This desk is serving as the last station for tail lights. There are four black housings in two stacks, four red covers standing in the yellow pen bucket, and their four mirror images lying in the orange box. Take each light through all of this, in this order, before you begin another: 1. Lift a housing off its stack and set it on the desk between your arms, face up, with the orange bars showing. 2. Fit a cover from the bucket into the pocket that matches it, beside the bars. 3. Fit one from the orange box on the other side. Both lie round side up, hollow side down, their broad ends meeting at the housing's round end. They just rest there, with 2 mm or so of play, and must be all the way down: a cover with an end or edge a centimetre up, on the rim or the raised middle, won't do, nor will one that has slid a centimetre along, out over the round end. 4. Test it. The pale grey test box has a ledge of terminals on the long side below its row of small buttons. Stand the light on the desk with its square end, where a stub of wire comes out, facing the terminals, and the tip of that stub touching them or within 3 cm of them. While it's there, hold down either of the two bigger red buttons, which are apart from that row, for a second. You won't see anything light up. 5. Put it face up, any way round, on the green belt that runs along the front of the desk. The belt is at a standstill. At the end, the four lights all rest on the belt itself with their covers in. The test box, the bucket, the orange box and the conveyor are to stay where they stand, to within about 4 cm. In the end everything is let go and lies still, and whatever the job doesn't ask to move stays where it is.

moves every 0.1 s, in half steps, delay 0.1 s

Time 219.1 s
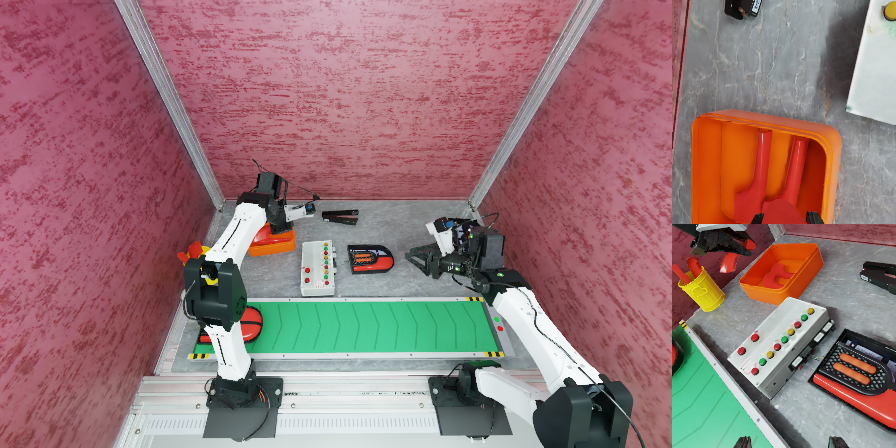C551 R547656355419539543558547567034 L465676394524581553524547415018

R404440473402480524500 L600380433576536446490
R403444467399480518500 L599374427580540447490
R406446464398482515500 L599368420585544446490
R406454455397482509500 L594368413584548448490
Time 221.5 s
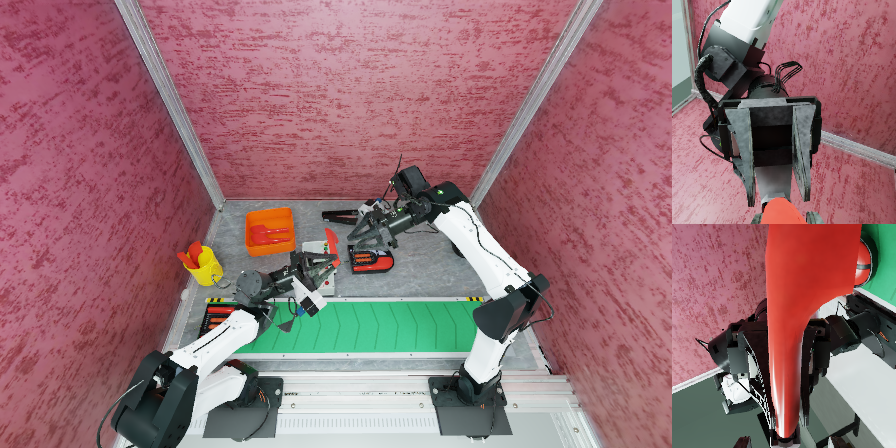C551 R509636344412539473543589487034 L502638334592471524533593485018

hold
hold
L501504502
L501504502
L501504502
L501504502
L501504502
L501504502
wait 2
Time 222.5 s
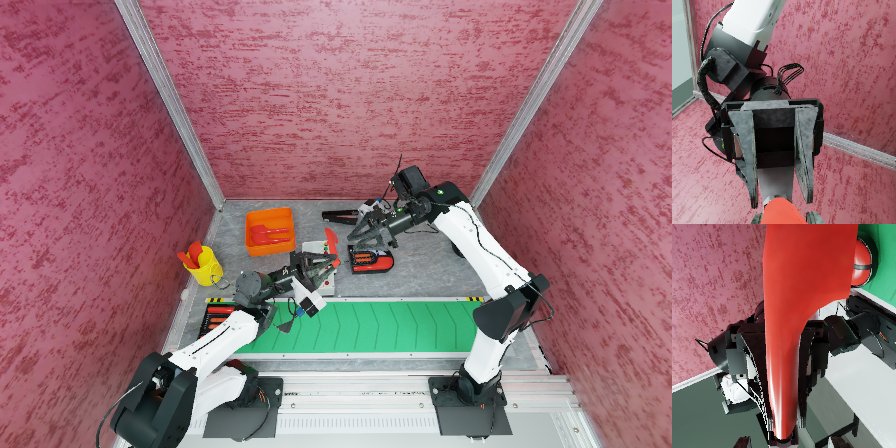C551 R509636344412539473543589488034 L502638334592470524534593485018

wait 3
R482508508
R466514513500502500500
R464516514
R464520514
R468524515499506498500
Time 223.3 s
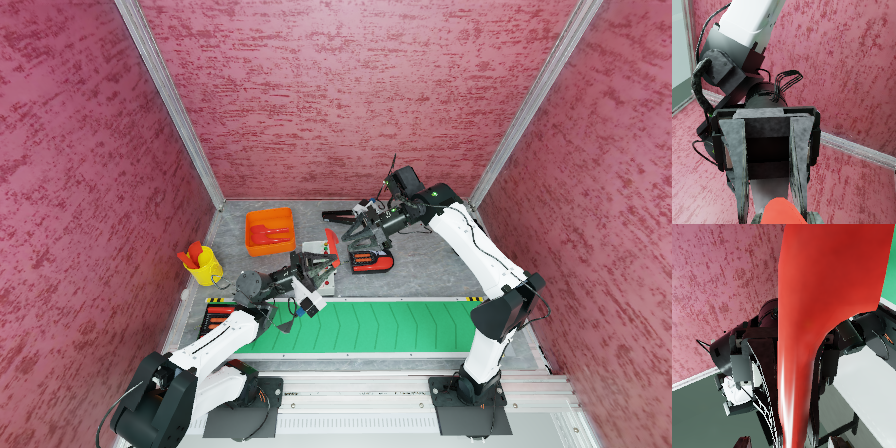C551 R505636344412538472542590489034 L502638334593471524533593485018

R468528515497508497500
R472526514499508498500
R480520514500506498500
R483512512502506499500
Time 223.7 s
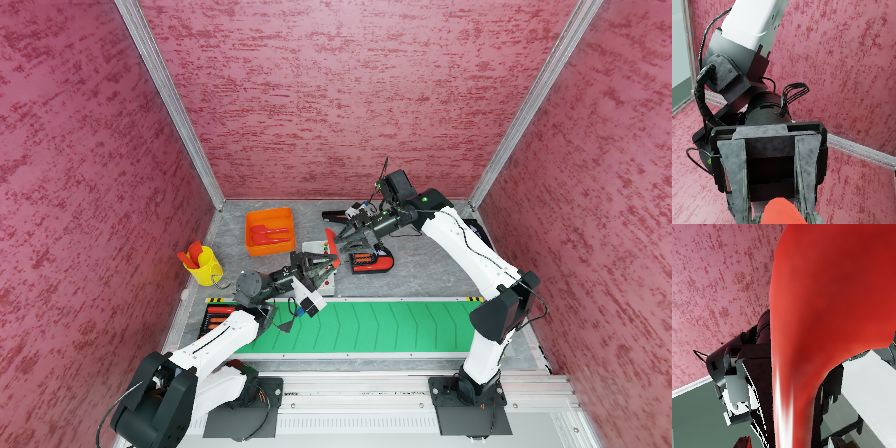C551 R501639344412537472542590486034 L502638334593471524533593485018

R484510509502506499500
R482514506503506497500
R483518504503504497500
R486514505503506497500
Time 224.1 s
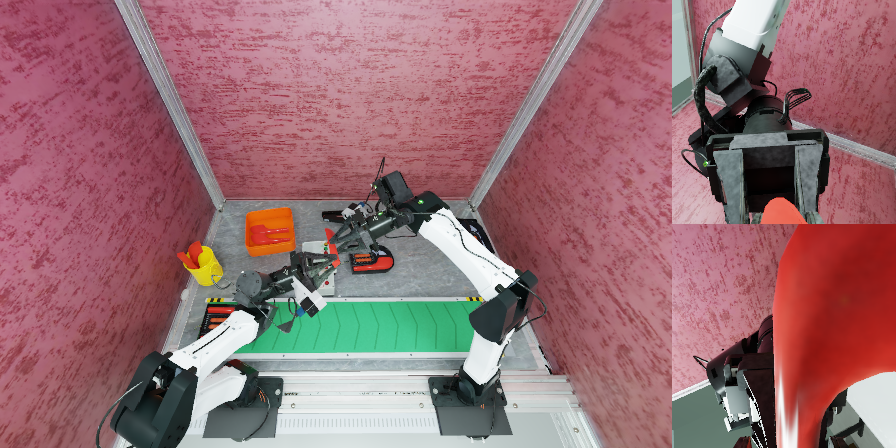C551 R498639344411537472542590486034 L502638334592471524533593485018

R492512508502506499493
R498512510500506498493
R500508508
R501506506
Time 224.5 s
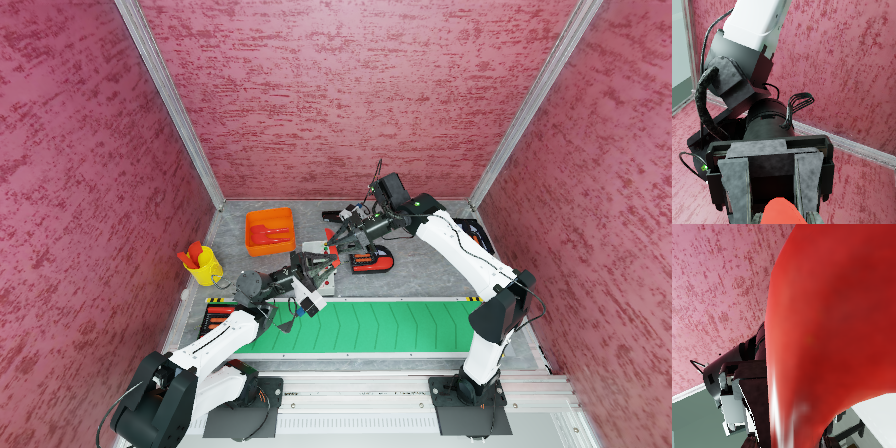C551 R497640344411537472542590486028 L502638334592471524533593485018

R501506506
R503502505
R501496502
R502494500
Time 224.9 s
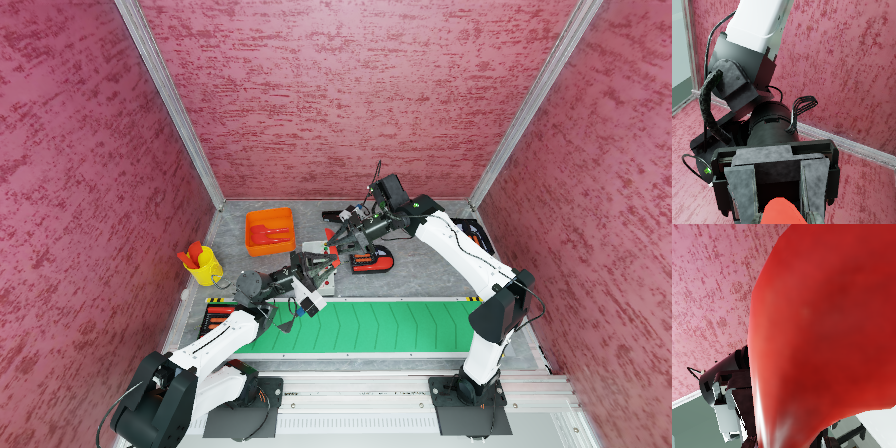C551 R497642345411538474543589485028 L502638334592471524533593485018

R502494499504500501481
R503492497502500500480
R505494497502500500489 L498496501
R505494497502500500490 L498496501
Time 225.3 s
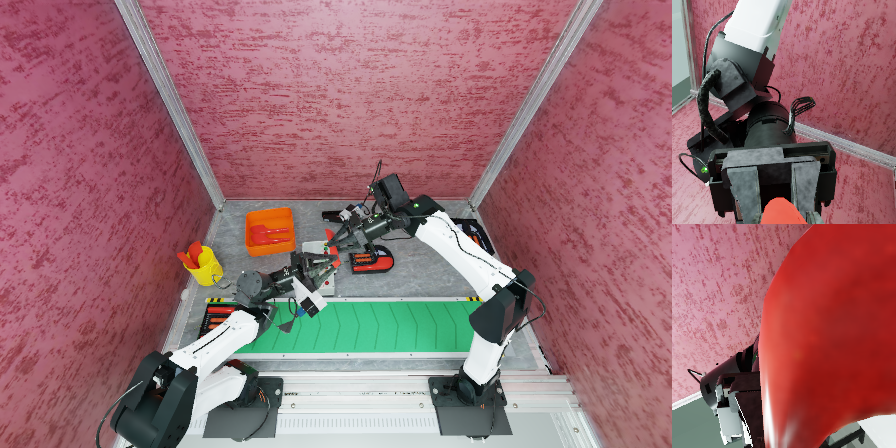C551 R497642346411538475543589486019 L502639334593471524533593484018

R503494497500500500490 L498496501
R503496497
R503496497
R503496497
R501496496
R501496496
R501496496
R501496496
R501496496
R501496496
R500496498
R500496498
hold
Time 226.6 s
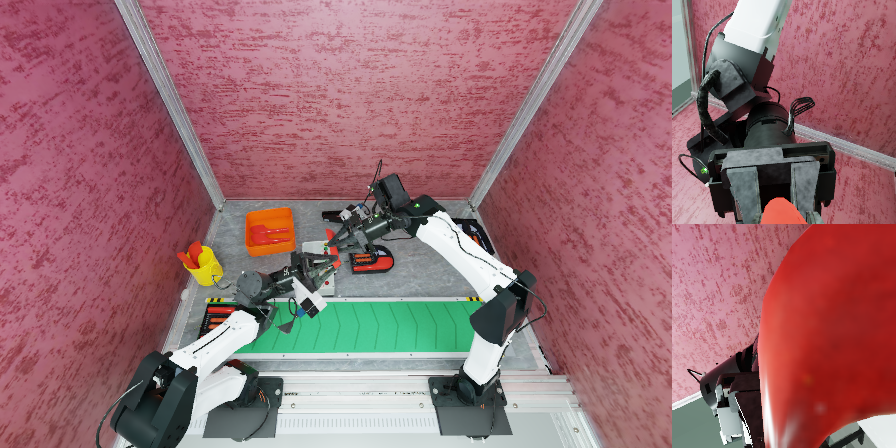C551 R497642345411539475543589486019 L503638333593471523533593485018

R500496498
hold
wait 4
L500500502500498500516
L500500502500498500516
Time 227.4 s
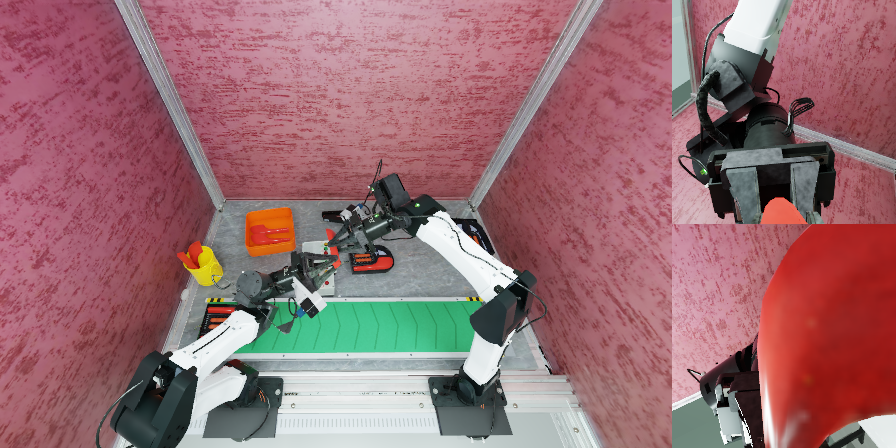C551 R497642345411539475543589486019 L503638333593471523533593485019

L500500502500498500514
R497502505
R496508509 L501498496
R496512509 L501498494
